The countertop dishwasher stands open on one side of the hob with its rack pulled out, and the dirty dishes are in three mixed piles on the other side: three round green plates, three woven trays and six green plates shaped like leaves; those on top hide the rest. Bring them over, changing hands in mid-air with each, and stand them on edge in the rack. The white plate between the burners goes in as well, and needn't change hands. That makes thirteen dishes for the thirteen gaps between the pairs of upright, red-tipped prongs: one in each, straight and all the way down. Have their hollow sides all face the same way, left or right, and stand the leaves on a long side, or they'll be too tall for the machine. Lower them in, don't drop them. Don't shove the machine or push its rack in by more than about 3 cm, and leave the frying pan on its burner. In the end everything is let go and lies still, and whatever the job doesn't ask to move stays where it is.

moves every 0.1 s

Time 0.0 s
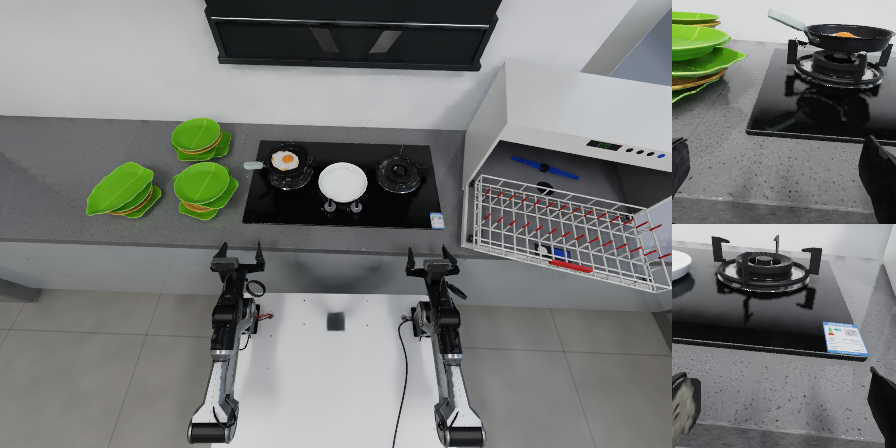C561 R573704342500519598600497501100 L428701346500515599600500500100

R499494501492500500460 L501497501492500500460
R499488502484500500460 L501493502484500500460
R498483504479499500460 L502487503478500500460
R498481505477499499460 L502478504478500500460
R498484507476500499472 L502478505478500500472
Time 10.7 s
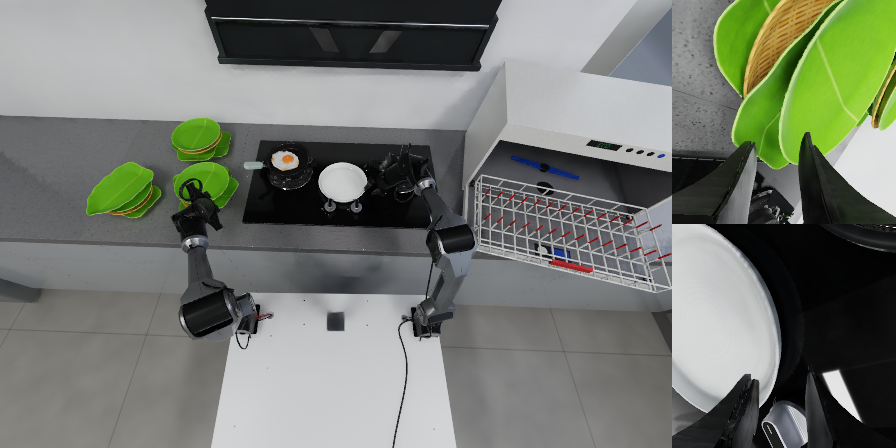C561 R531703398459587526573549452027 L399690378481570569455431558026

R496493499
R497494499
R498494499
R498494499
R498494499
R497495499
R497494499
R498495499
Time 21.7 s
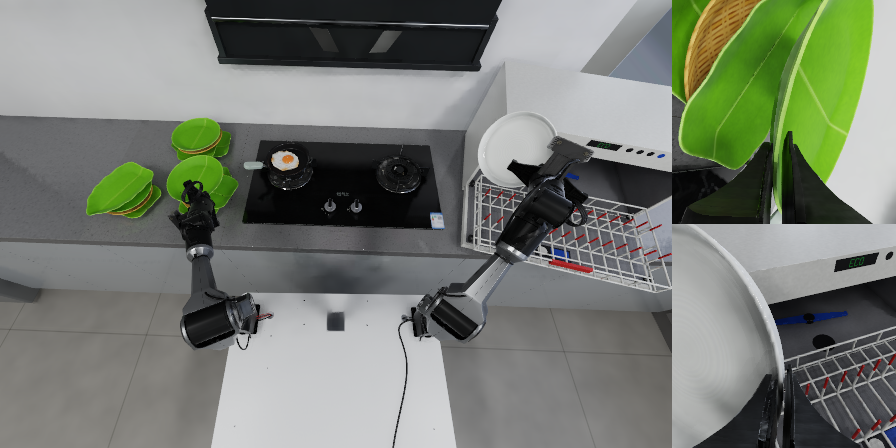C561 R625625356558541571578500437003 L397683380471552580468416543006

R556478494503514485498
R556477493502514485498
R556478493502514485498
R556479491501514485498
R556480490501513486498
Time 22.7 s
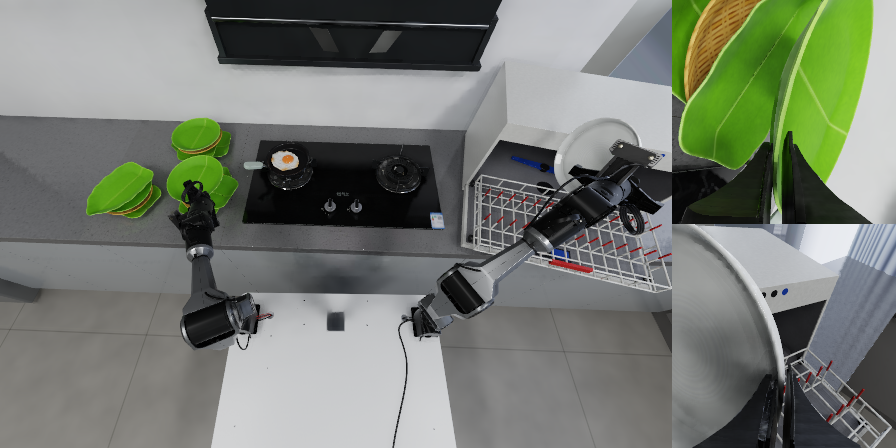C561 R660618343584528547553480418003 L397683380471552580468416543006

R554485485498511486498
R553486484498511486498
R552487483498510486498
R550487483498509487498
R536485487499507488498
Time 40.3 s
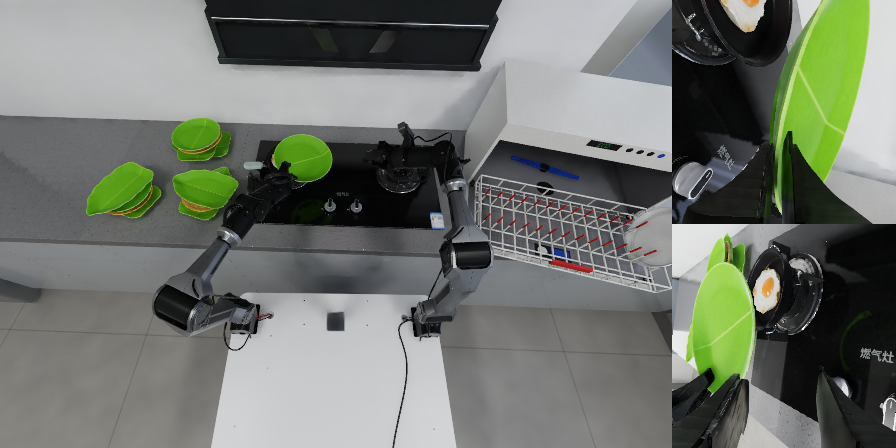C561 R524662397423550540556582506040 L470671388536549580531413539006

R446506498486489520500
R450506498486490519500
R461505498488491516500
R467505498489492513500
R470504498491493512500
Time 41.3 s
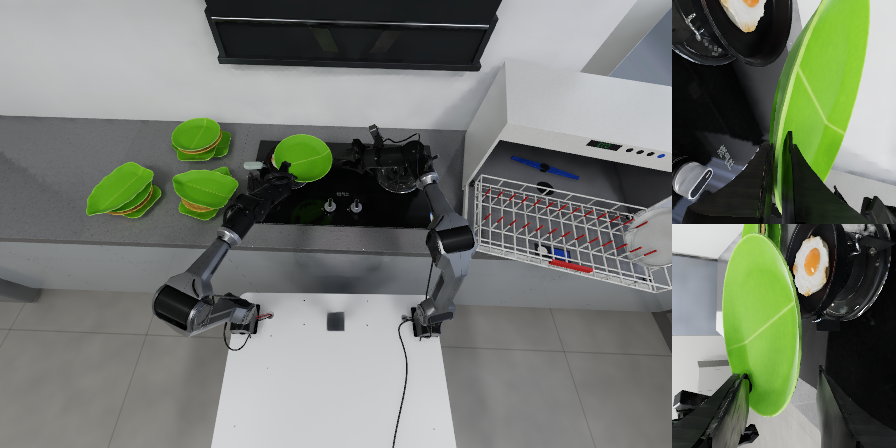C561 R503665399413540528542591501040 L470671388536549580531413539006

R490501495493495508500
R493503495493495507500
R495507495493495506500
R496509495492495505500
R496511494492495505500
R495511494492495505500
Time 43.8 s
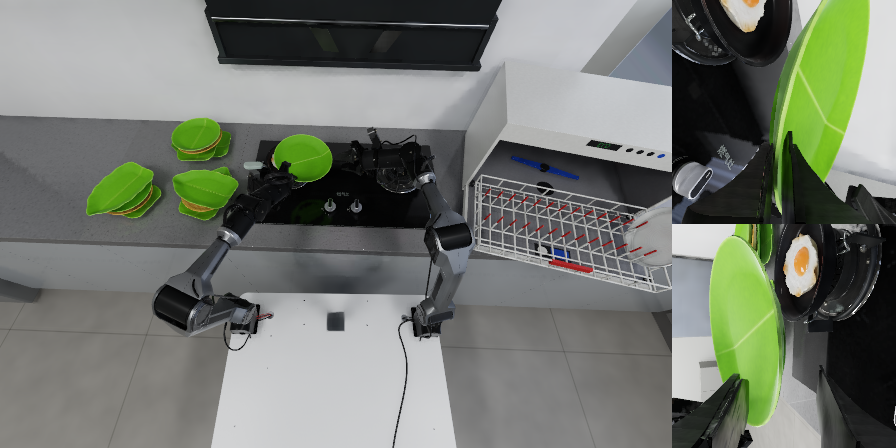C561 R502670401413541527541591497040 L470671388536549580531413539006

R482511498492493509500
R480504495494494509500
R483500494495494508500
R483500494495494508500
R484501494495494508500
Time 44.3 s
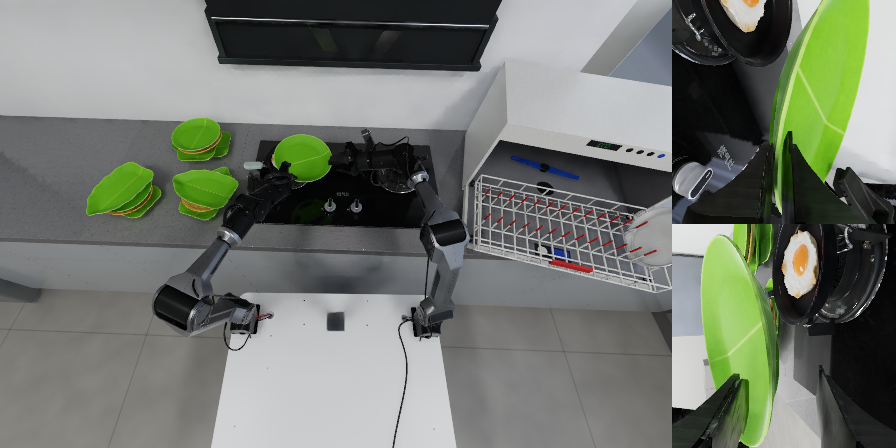C561 R498673403412540526540592497040 L470671388536549580531413539006

R484501494494494508500
R484501493494494507500
R484501493494495507500
R484501493494495507500
R486502493494495507500
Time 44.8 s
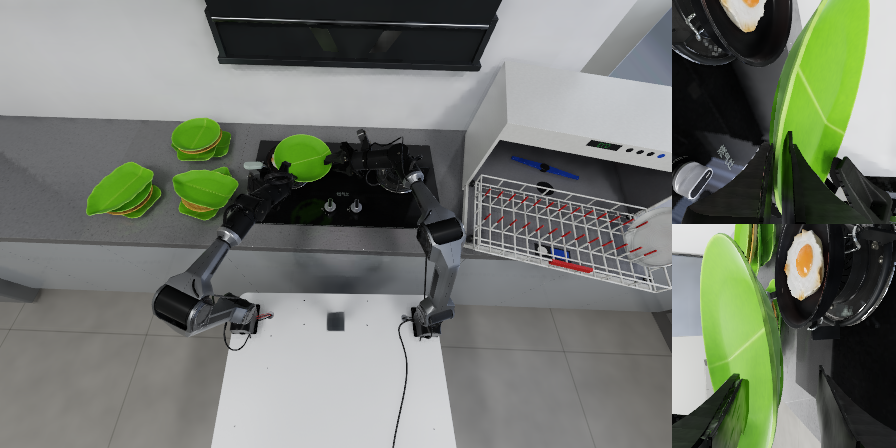C561 R495673404412539526540592497040 L470671388536549580531413539006

R489501493494495507500
R492500492494495507500
R492500492494495507460
R492499491494494507460
R493499491494494507475
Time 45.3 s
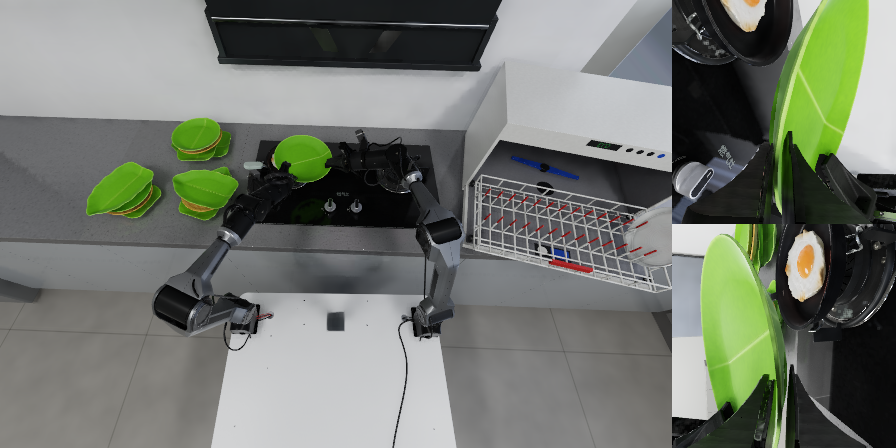C561 R494674404412539526540592498005 L470672388536549579531413539006

R493500491494494507494
R493500491493495507500
R492500490493495507500
R493500491492495507500
R493500491492495507497
R493500491492495507497
R493499491493495507497
R493499491493495507497
R493499491493495507497
R493499491492495507497
R493499491492495507497
R493499491493495507497
R493499492493495507497
R493499492493495507497
R493498491493496507497
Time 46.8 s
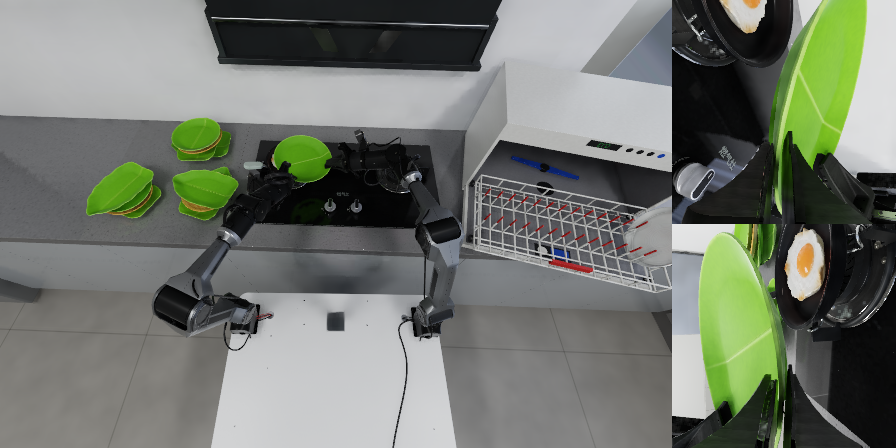C561 R493674404411539525540592498004 L469672388536549579531413539006

R494498491493496507497
R494498491493496507497
R494498491493495507497 L500499500501500500531
R493498490493495507497 L500499500501500500531
R493498490494495506497 L500501499500501501522
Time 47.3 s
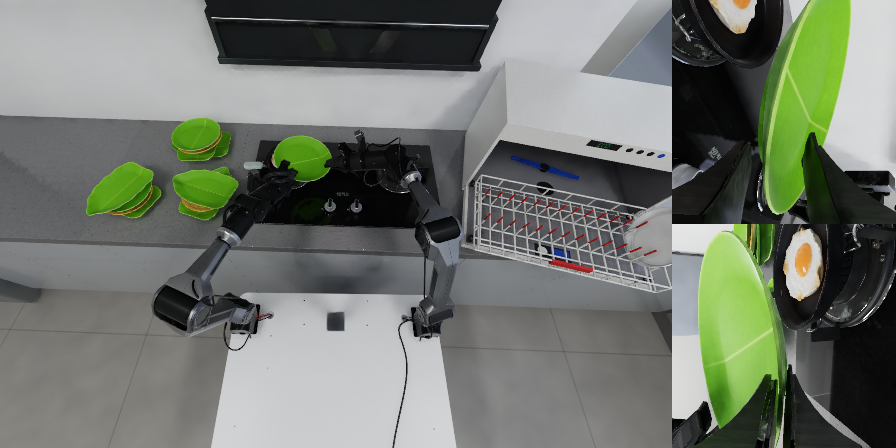C561 R493675404411539525539592497004 L470670389536546581529412537034

R494496490495495506497 L499506497498501502500
R494495490495495506497 L499507497497501503500
R495495490495495506497 L499507497497501503500
R494495490495495506497 L499508498497501503500
R494495490496495506497 L499509497497501503500
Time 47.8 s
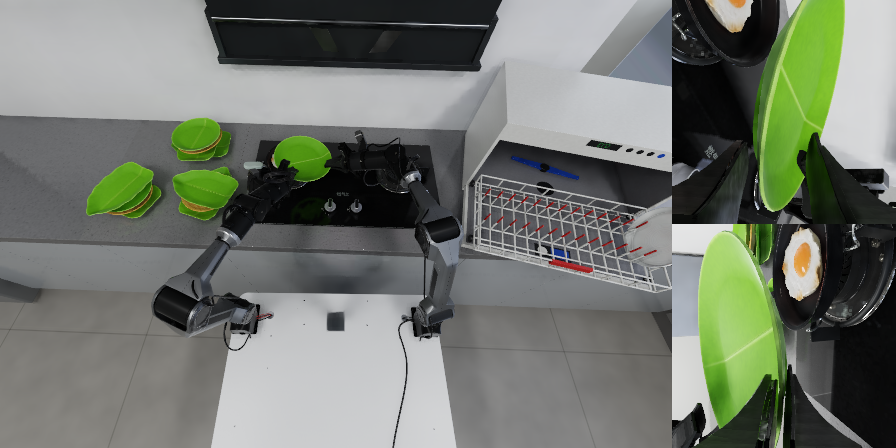C561 R493675404411539525539592496004 L470669388537545581528411537035

R494495490496495506497 L498509497497501503500
R494495490496495506497 L498509497497501503500
R494495490496495506497 L498509498497501504500
R495495490496495506497 L498509498497501504500
R495496491496496505497 L498509498497501504500
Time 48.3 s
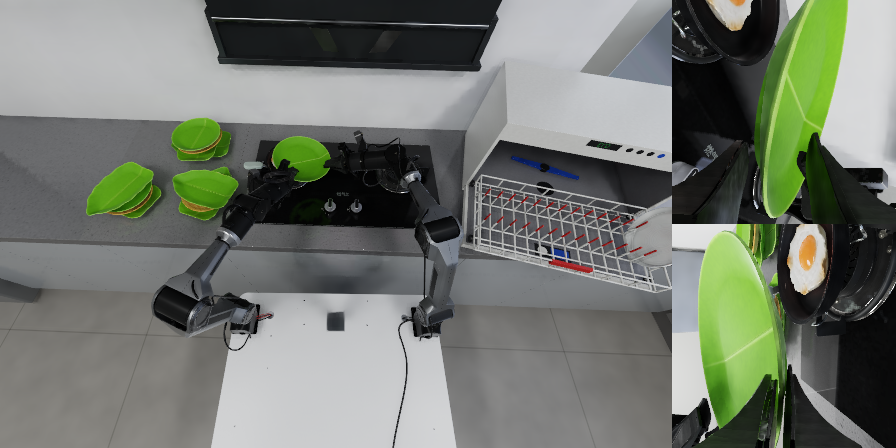C561 R492674403410537522537593495004 L470669388537545581528411537035

R497497494497497504497 L498509498497501504500
R498498496498498503497 L498509498497501504500
R498499496498498503497 L498510498497501504500
R498499497498498503497 L498510498497501504500
R498499497498498503497 L498510498497501504500
R498498497498498503497 L498510498497501504500
R498498497498499503497 L498510498497501504500
R498497497498499503497 L498509498497501503500
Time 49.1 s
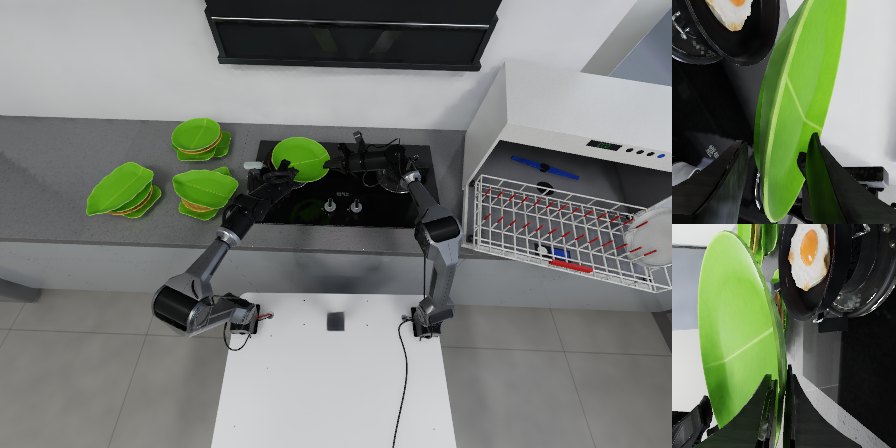C561 R492675402409537521536593495004 L470669388537546581529412537035

R498497497499499503497 L498508498497500503500
R498497497499498503497 L499507498
R498497497499498503497 L499506499
R498497497498499503497 L499505499
R499497497498499503497 L499505499
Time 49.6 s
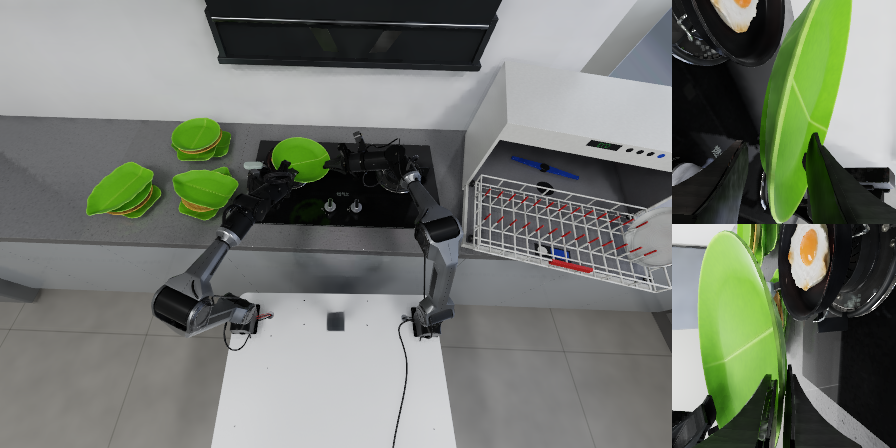C561 R492675402409537521536593495004 L470670388537547580530412537035

R499497497498499503497 L499504499
R498497497498499503497 L500505499
R498496497499499503497 L500505499
R499496497499499503497 L500504499
R499496497498499503497 L500504499
R498496497499499503497 L500504499
R498496497499499503497 L500504499
R498496497499499503497 L500504499
R498496497499498503497 L497500492
R498496497499498503497 L494496485
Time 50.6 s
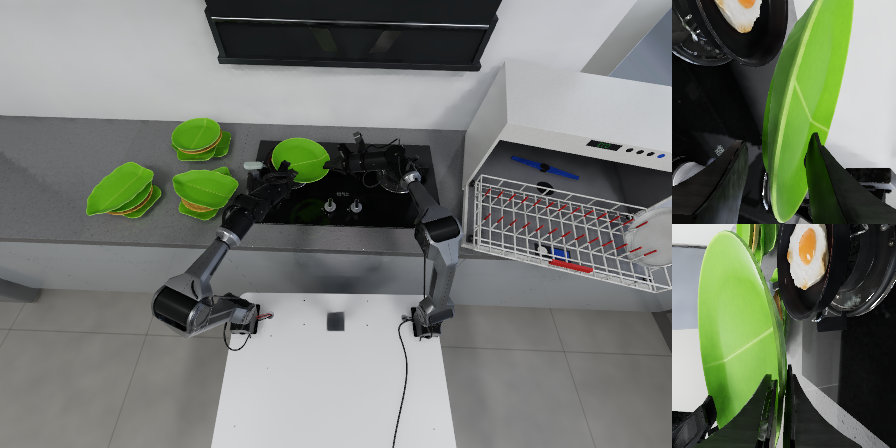C561 R492675402409537521536593495004 L469670387536548580531413538035

R506483496503499503497 L490490476
R513470495507499504497 L488488471
R520459493511499504497 L479495473498497499490
R523454492513499504497 L470502478496494499490
R524453491514500504497 L463513487494491498495
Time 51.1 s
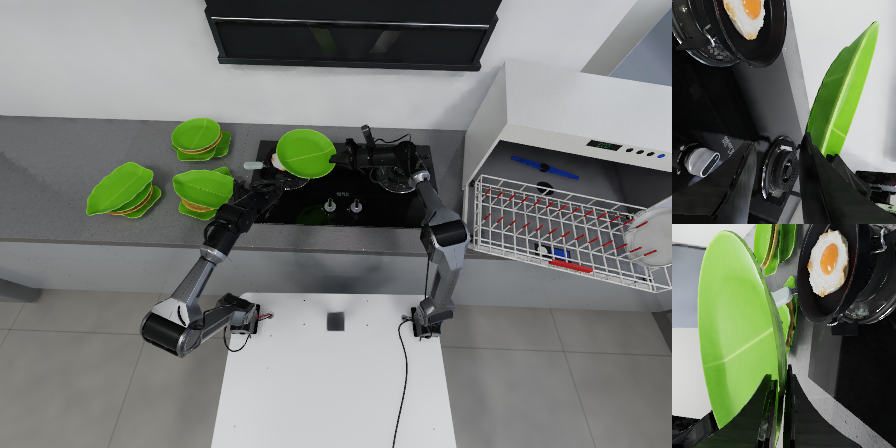C561 R498665401409533526536593505004 L461664377534547581528412539026

R524454490514500504497 L461520493492490498500
R524455490514500504497 L461525498492489497500
R524457490514501504497 L461527500492489497500
R524458490514501504497 L462528500492488496500
R525458489514502504497 L463529499492489495500
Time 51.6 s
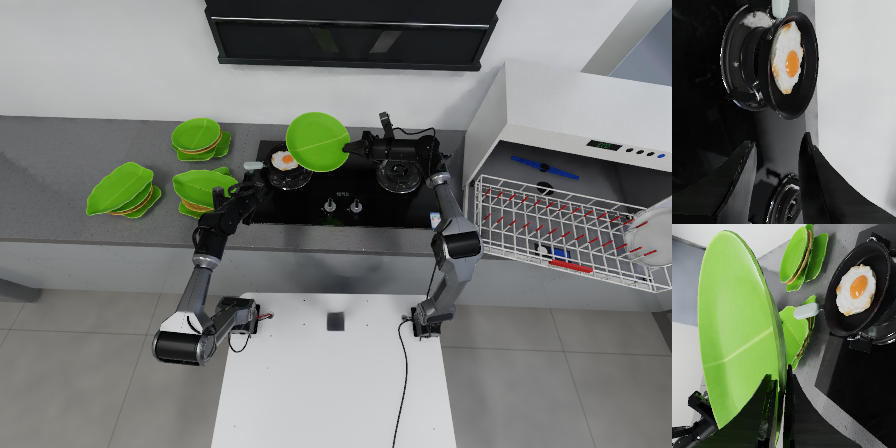C561 R508649397409527533535591523004 L444671377522552582517415549026

R525460489514502504497 L463529497493489494500
R525461489514502503497 L464529496493489494500
R525463489514503503497 L465529494494489493500
R525464489513503503497 L466529493494489493500
R526463488514504503497 L466530491494489492500
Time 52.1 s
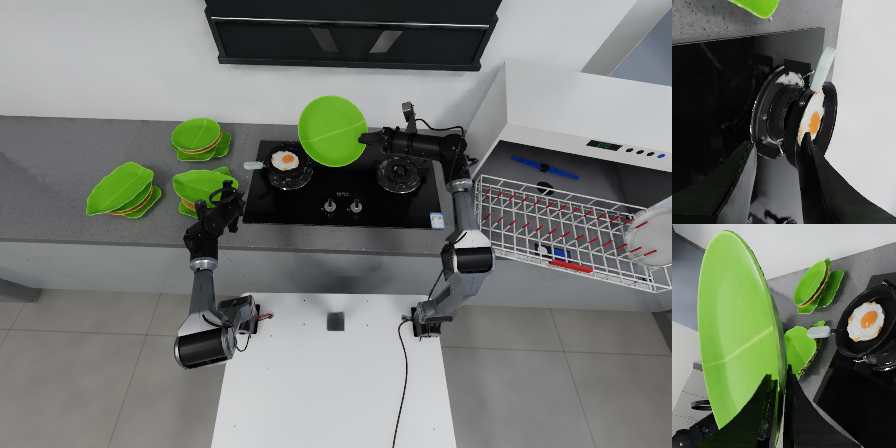C561 R519633391411520541537584540004 L427680375510556583503417556026

R526465488513504503497 L467529490495489491500
R526465489514505502497 L468530489495488490500
R526466489514505502497 L470530489496488489500
R527467489514506502497 L471531489497488489500
R527468489514506502497 L471532490497489488500
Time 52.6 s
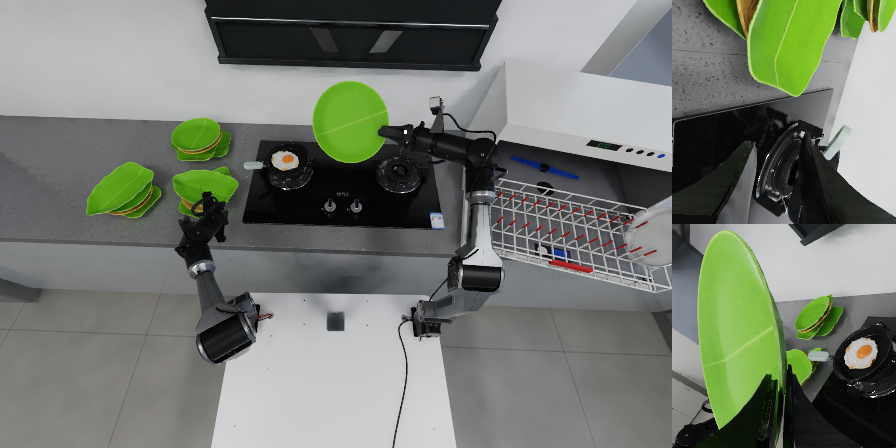C561 R529619383414513550543572554004 L411688371497557582487418556026

R527468490514507502497 L476537498497490488500
R528469491514508502497 L481541505496492488500
R529470491514509502497 L491532506497495490500
R530470492515510501497 L498521503498498492500
R531471493515511501497 L504513501499500492500
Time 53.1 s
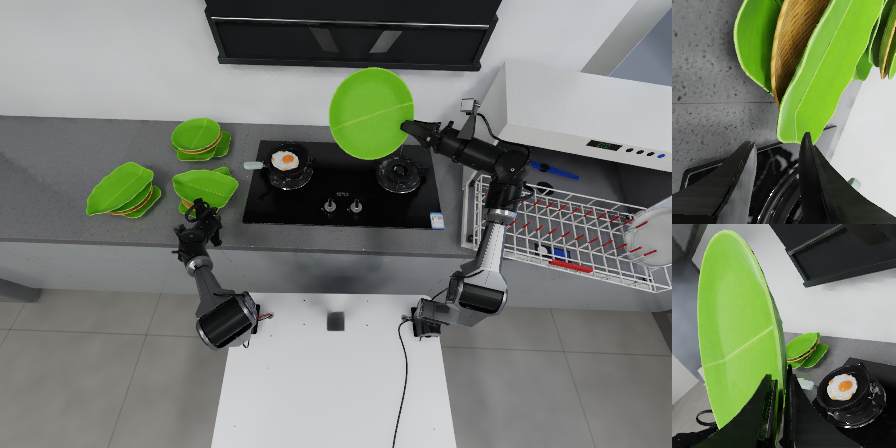C561 R539606373421504561552556564004 L403696372491558581478419555026

R532471494515512501497 L507511501498501492500
R533472496515513501497 L508512501498501492500
R535472497515514500497 L508512500498501492500
R538474500515516500497 L506505501499501493500
R542475503514517500497 L505499502501501495500
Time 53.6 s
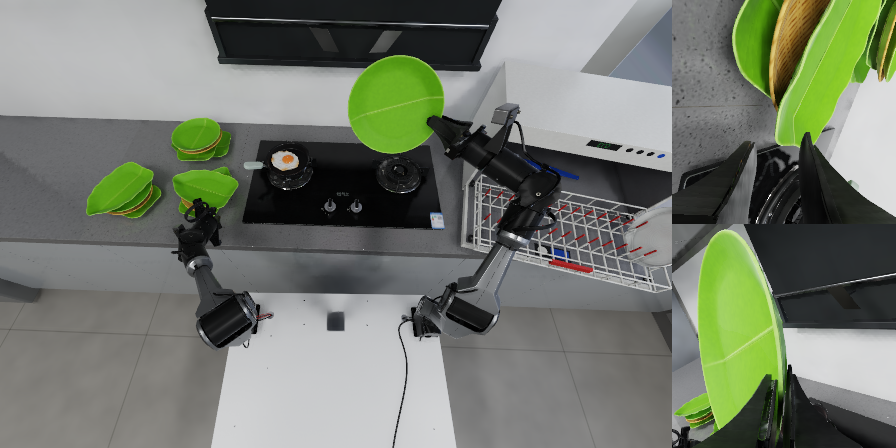C561 R549594363433493574568534565004 L402696372491557581478419555026

R545476507513519501497 L505499502501501494500
R549477510513519501497 L506500502501501494500
R554479513512520501497 L507501502500502494500
R560480515511521502497 L508502502500502494500
R565483517510522503497 L508502502500502494500
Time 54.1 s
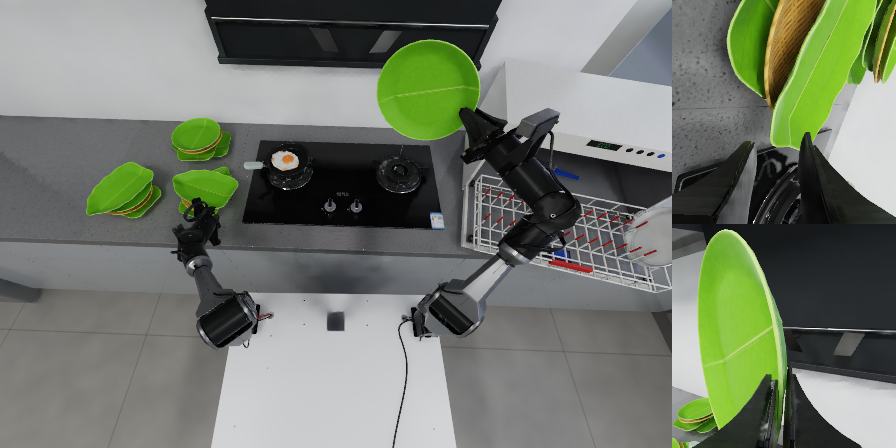C561 R561585359452484586585513551004 L402695372490557582478419554026

R568484518509522504497 L508503501500502494500
R572486518508521504497 L508503501500502494500
R576487518508521506497 L508503501500502494500
R579488516507520506497 L508503501500502494500
R581490515507520507497 L508503501500502494500
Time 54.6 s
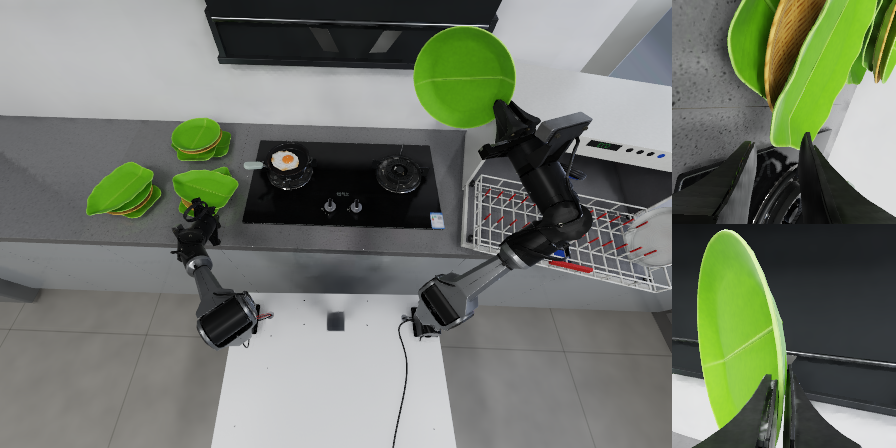C561 R574580358472477593596500529004 L402695372491557582477419554026

R570494515505515509497 L508503501500502494500
R574497514504514510497 L506503501500502496500
R581498512504516510497 L504503501500501497500
R573499512504513511497 L502503501
R576499510504513510497 L502504500
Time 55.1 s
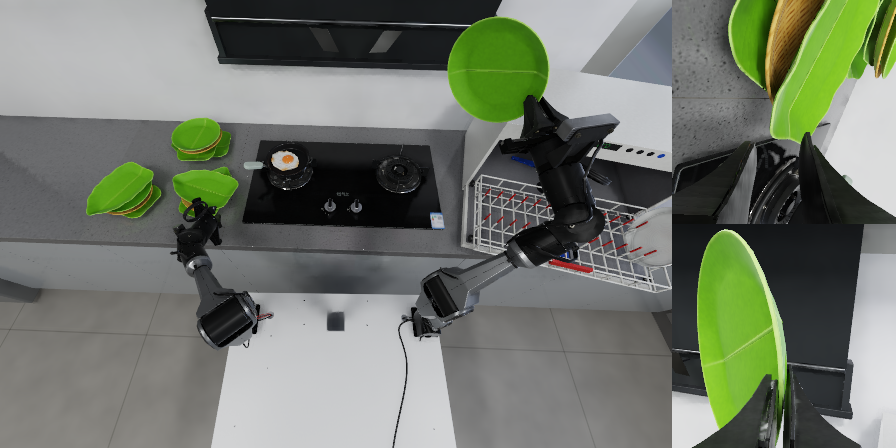C561 R587578358486474595599497514004 L403695372493556582475419553026

R579500507504514510498 L502504500
R572501507504512510497 L503504500
R575502505504513510497 L503504500
R578502503504514509497 L503504500
R585504500504516509497 L503504500
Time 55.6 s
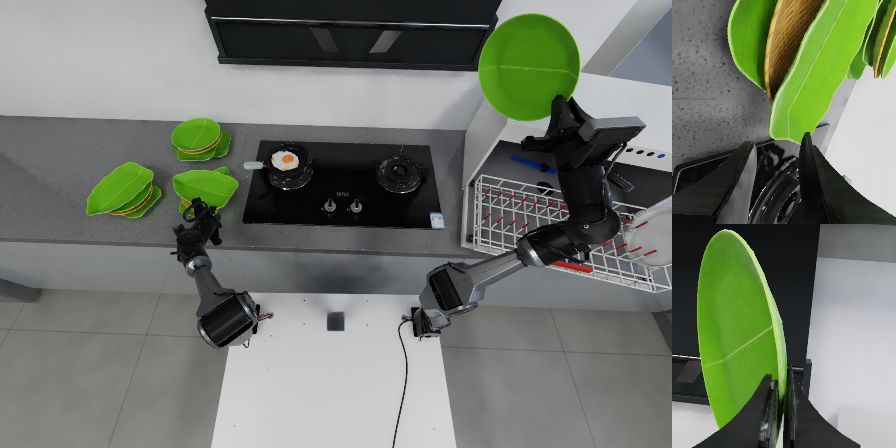C561 R600578357498472596600495501004 L403695372493556582475419553026

R574505501504513510497 L503504500
R575507499504513509497 L503504500
R578508497504514509497 L503504500
R583510494503516509497 L503504500
R571509496503512509497 L503504500
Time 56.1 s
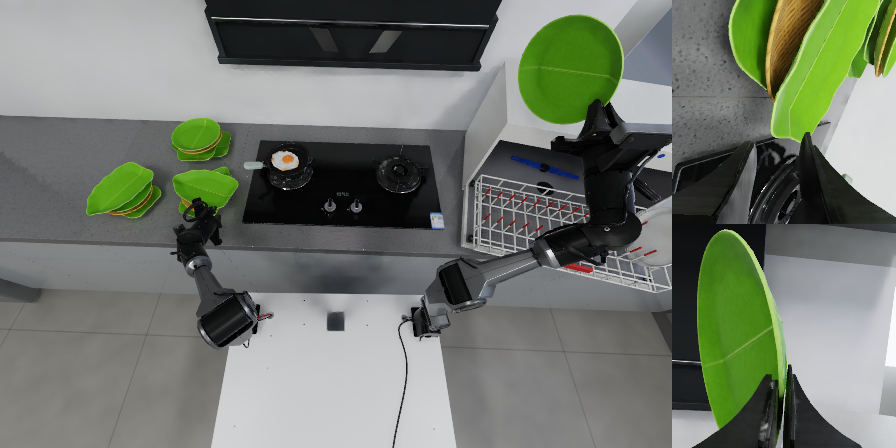C561 R617579356512472595599496487004 L403695372493556582475419553026

R571511494503513508497 L502503500
R572512492503513507497 L501503500
R577514489502515507497 L501503500
R581517487502516508497 L501503500
R580518485501516508497 L501503500
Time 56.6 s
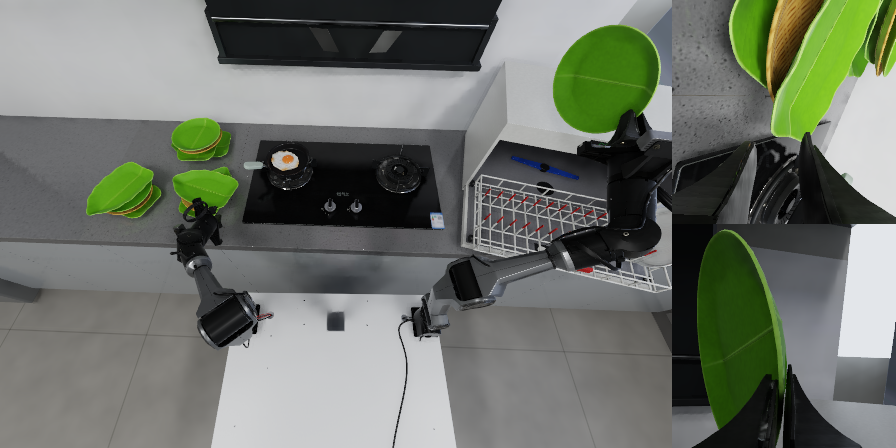C561 R633582352525473593596496473004 L403695372494556582475419553026

R577519484501515507497 L501503500
R575520483501515506498 L501503500
R572520483501514506497 L501503500
R571521481500514505497 L501502500
R569523480500514505497
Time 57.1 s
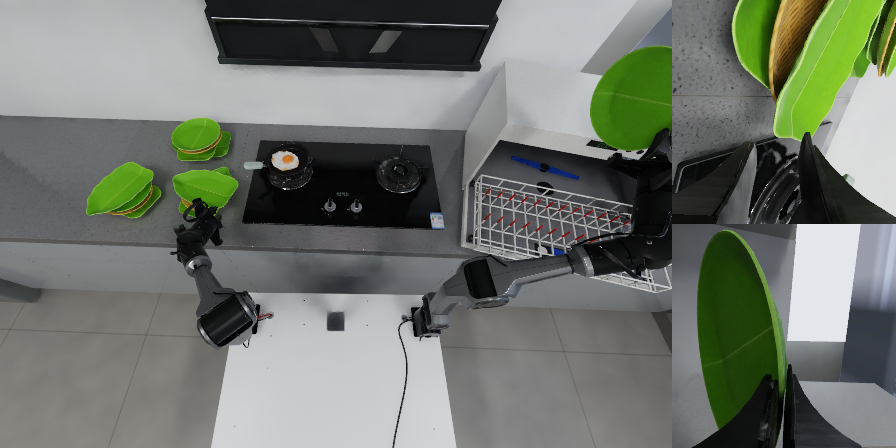C561 R652589347540477589591496458004 L403696372494557582475420554026

R566524480500514505497
R564525479500514505497
R563526479499513505497
R562527478499513505497
R560528478498512504497
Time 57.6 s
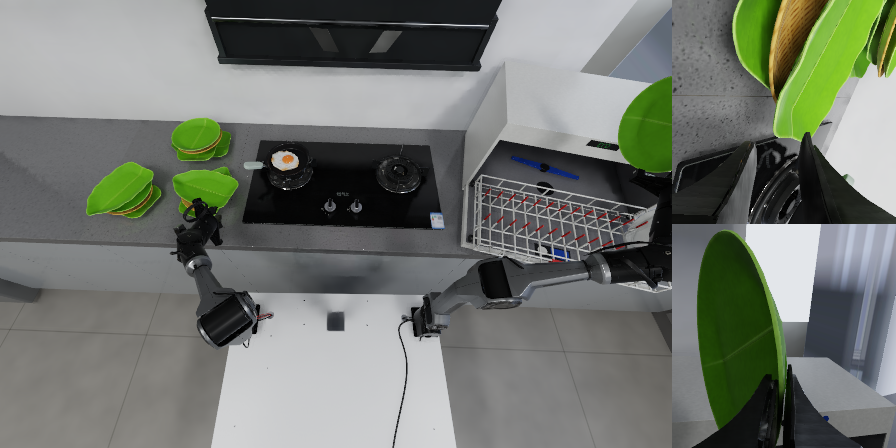C561 R670597340552483584584494446004 L403696372494557582474420554026

R557528478498512504498
R554528479497512503497
R552529479497512503497
R551529479496511503498
R549529479496511503497
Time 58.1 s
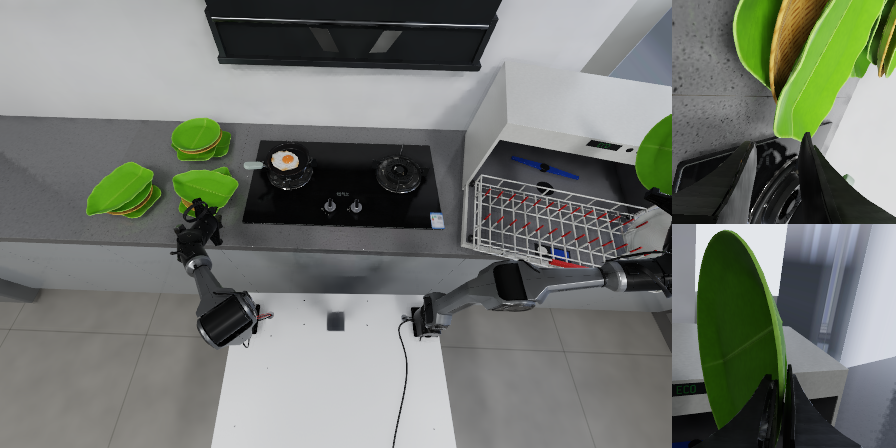C561 R686609334562492578578490438004 L403696372494557582474420554026

R547530479496510502497
R545530480496510502497
R543531480495509501498
R542531481495509501497
R540531482494509501497
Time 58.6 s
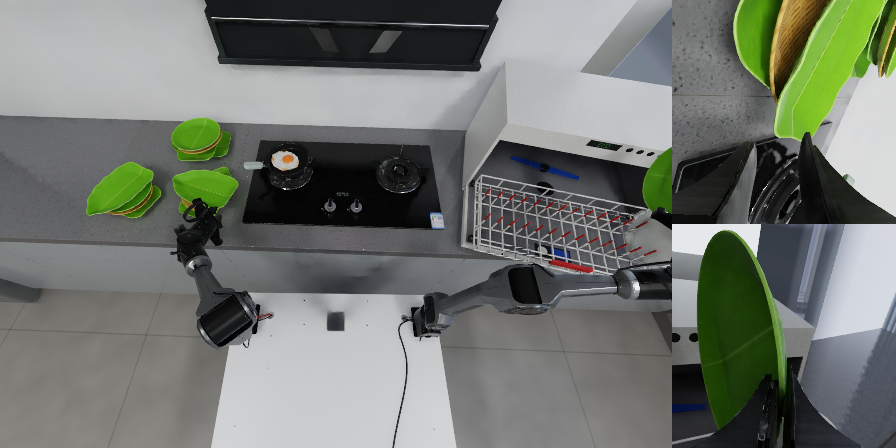C561 R700623329568502573572484433004 L403696372494557582474420554026

R539531483494509501497
R535528484494508501497
R531524486495506501498
R526519488496505500498
R518510490499505500497
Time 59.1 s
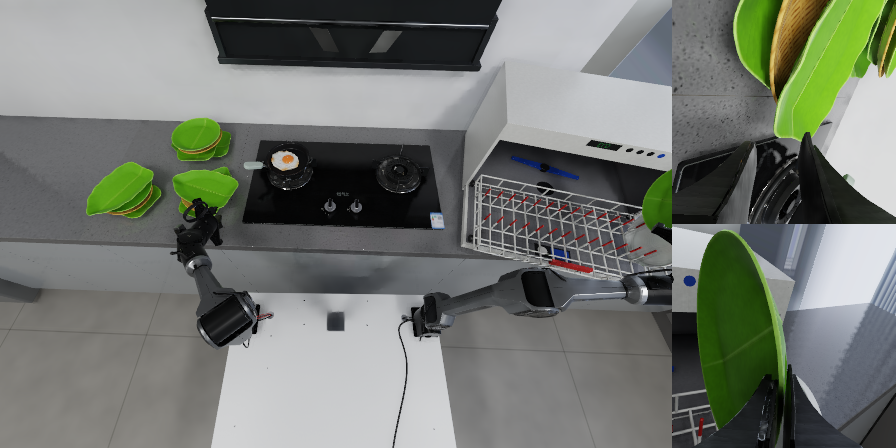C561 R710636326571512569570478432004 L403696372494557582474420554026

R514506491500504499497
R514503492501504499498
R514503493501504499498
R513503493501504499498
R512501493501504499498
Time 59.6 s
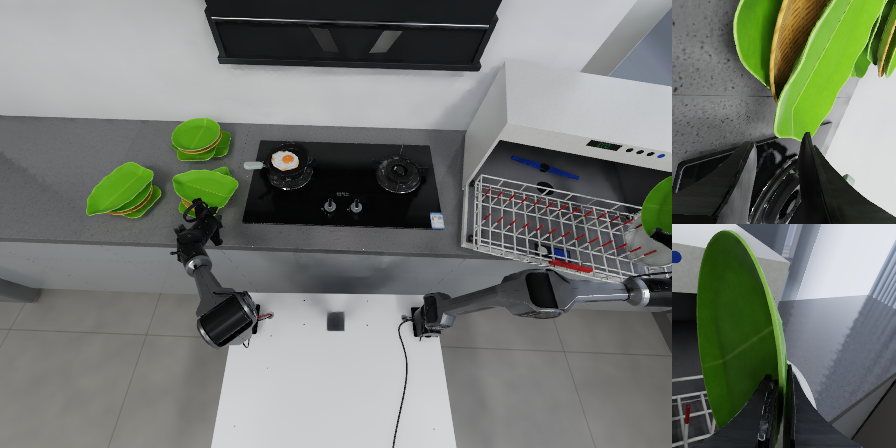C561 R714640324572515568569476432004 L403696372494557582474420554026

R511500494501504499498
R511499494501503499498
R510499495502503499497
R508497495502503499497
R505495496503503499497
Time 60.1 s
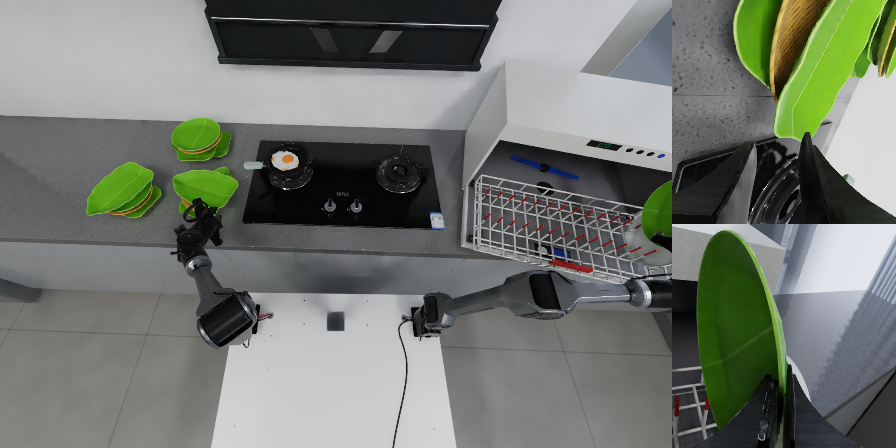C561 R716643324572517567569475432004 L403696372494557582474420554026

R504493496503503499497
R503492496503503499498
R503492496503503499498
R504492496503503499497
R503492497504503499498
R503491497504503499497
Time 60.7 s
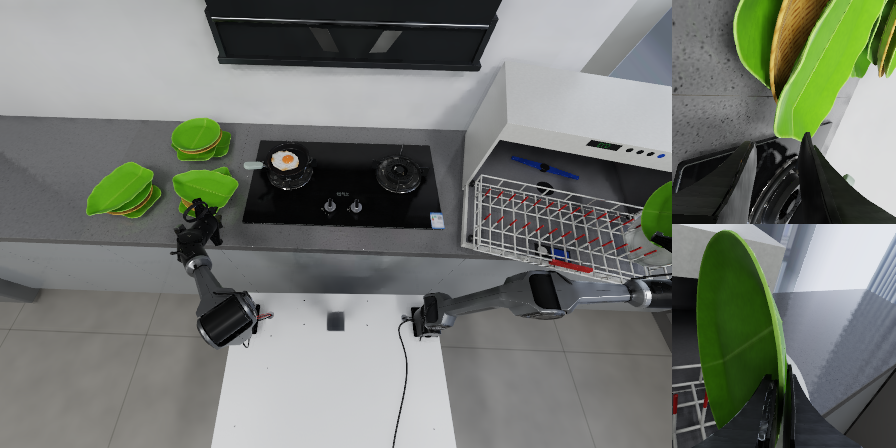C561 R717643324573517567568474432004 L403696372494557582474420554026

R503492496504503499498
R503492496504503499498
R503492497504503499498
R503492497504502499498
R503492497504502499497
R509502498500505498498 L493508511497500503500
R515512500497507497497 L487516521494500505500
R514518500496507498498 L487514522496499506500
R509520501497505499498 L489506519499499506500
R504518501498503500498 L493502516501500505500
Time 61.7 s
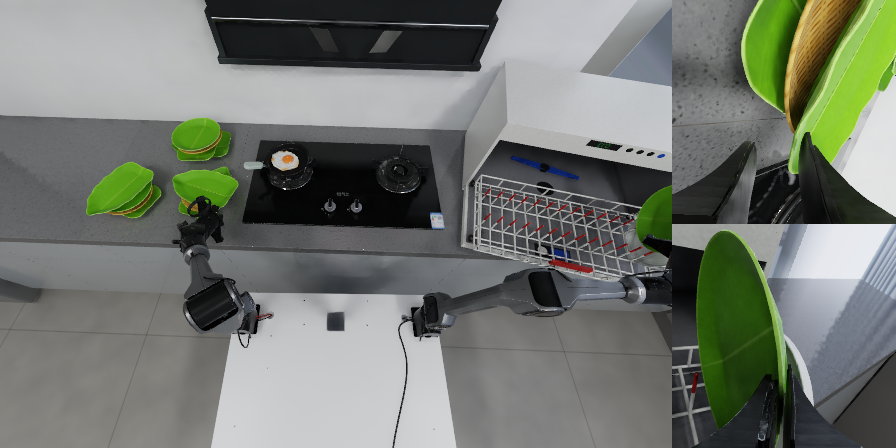C561 R720652325575521563566469432004 L401704378493563578475423559026

R500514501499503500498 L495500516502500504500
R501511501499503500498 L496500515503501504500
R504512501500503501498 L496499515503501503500
R507514500500503503498 L496496511502501503500
R509518501499503504498 L497494507502501503500
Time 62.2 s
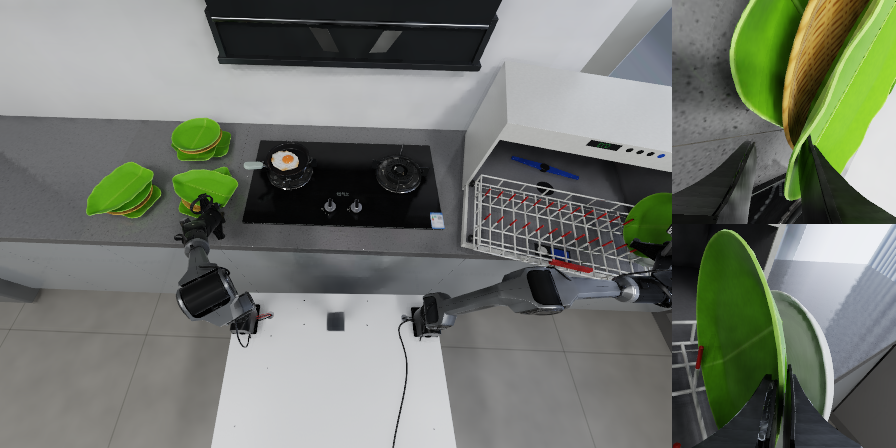C561 R720660326574527561567468433004 L400707382493562578475423559026

R511523500498503506498 L498491504502501504500
R512525500498503507497 L499491503502501504500
R509514499500503504498 L500491503502501503474
R505501498501503501498 L500491503502501503474
R503498499 L500491503502501503488
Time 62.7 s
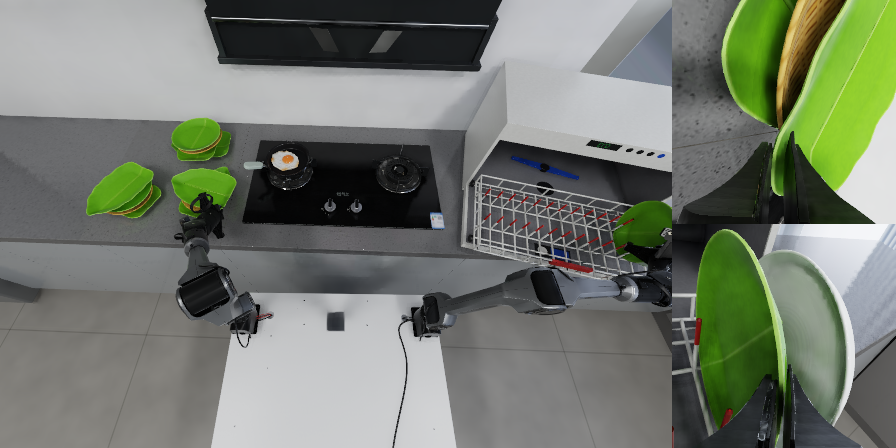C561 R722668326573533560568470433004 L400706383492562578476423559008

R503498499 L500493502502501502493
R503498499 L500494501502501502493
R503498499 L500494501502500502493
R503498499 L500491501
R503498499 L500488500
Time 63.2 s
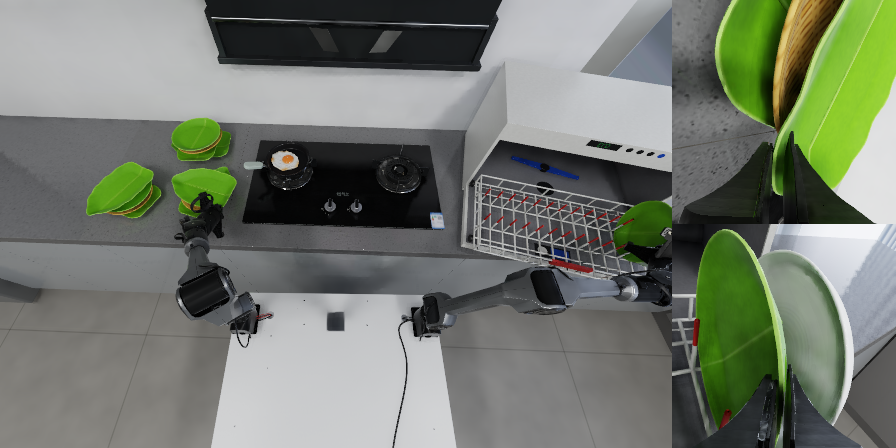C561 R723668326573533559568470433004 L400706383492561578478422559007

R502498499 L502481496503500502493
R501498499 L503474492506500503493
R501498499 L505469489508501503494
R501498499 L506470487508501503495
R501498499 L506475486507501503500
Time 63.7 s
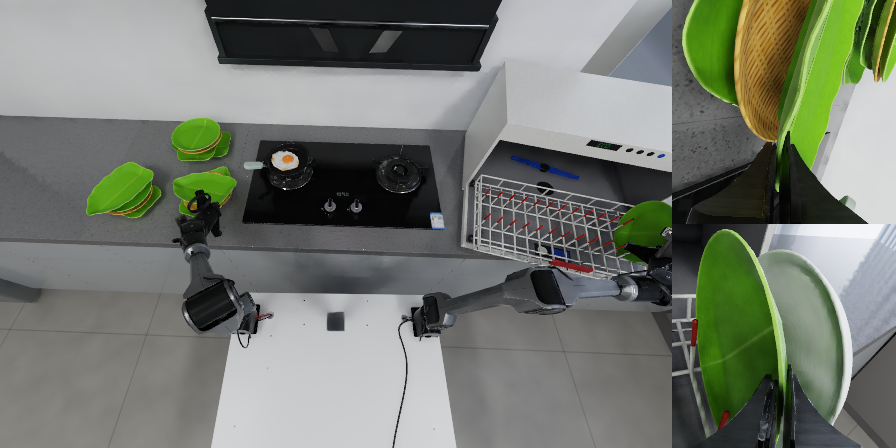C561 R723668326574533559567470432004 L401697380491556583480418553003

R501498499 L504483489505500502500
R501498499 L502483492505500504500
R501498499 L501481493505500504498
R501498499 L501480493505500504498
L501481494505500504498
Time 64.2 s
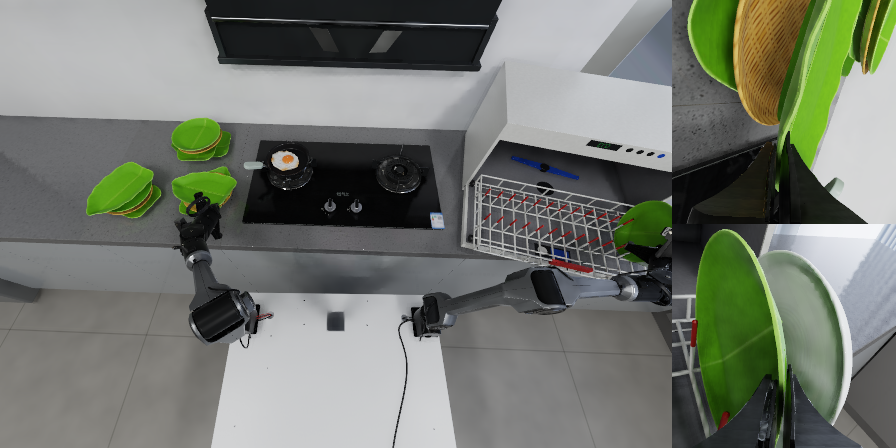C561 R723668326574533559567470432004 L402694378491552585480416550003

L501482494505500504498
L501483494505500504498
L501483494505500504498
L500485495504501504498
L499487497503501504498
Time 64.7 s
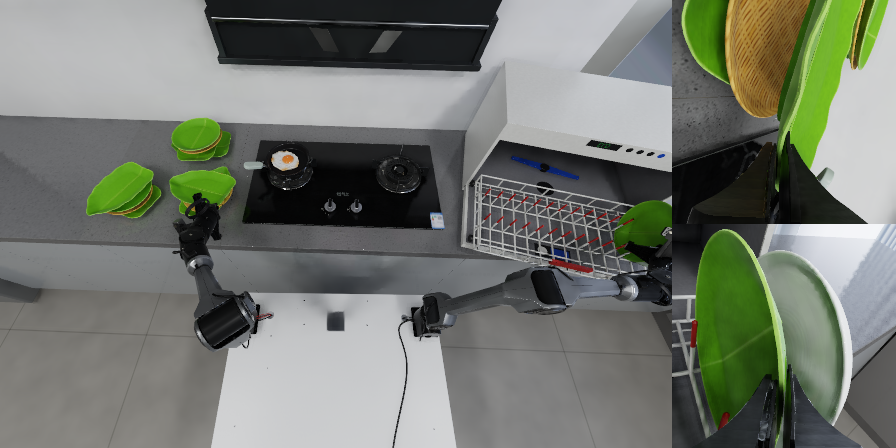C561 R723668326574533559567471432004 L403691376490550586481414548003

L499489499503500504498
L499489499503500504498
L499489499503500504498
L498489499503500504498
L499490500503500503498
L499490500503500503498
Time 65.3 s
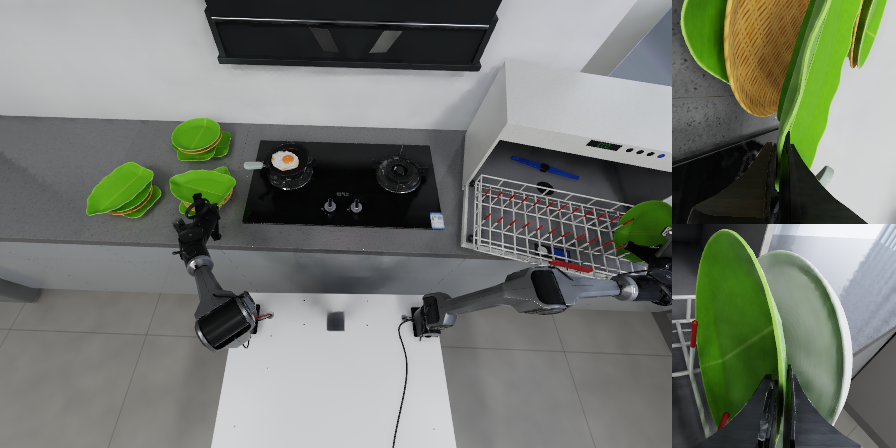C561 R723668326574533559567471432004 L403691376491549586482414547003

L499490500503500503498
L499490499502500503498
L499490499502500503498
L499490499502500503498
L499490500503500503498
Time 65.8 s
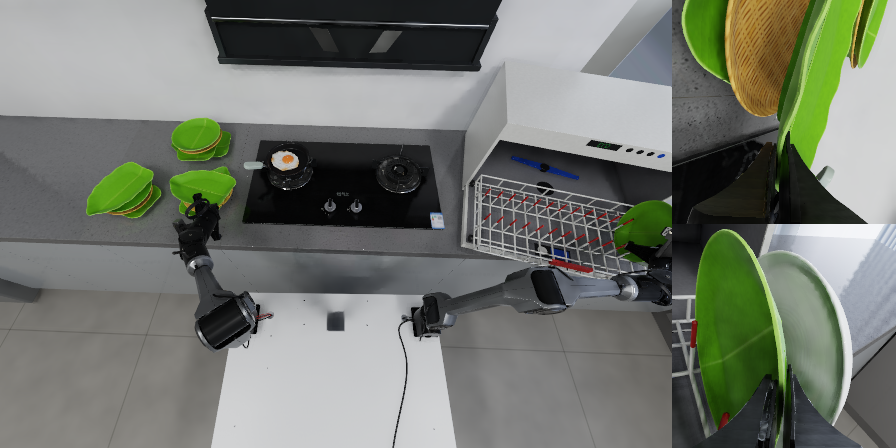C561 R723668326574533559567471432004 L403691375491550586482414548003

L499490500503500503498
L498490500503500503498
L498490500503500503498
L498490499502499503498
L499490499502500503498
